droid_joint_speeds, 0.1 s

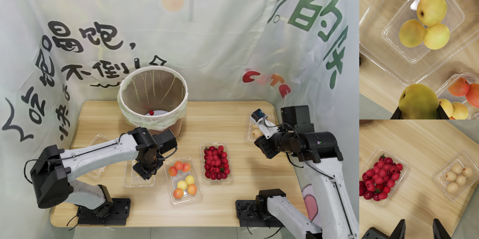R joints 7 51 66 -76 -7 -28, 189 -267 244, 47 18 -86, 56 -82 14, 34. L joints -57 80 58 -70 1 -106, 117 127 108, -3 2 -100, 75 -66 -3, 34. Camera -152 21 898, 54 0 -84, 1 -100 1

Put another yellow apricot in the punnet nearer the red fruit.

[0.00, 0.00, 0.00, 0.00, 0.00, 0.00, 0.64, 0.08, -0.03, -0.03, -0.01, 0.00, 0.03, 0.69]
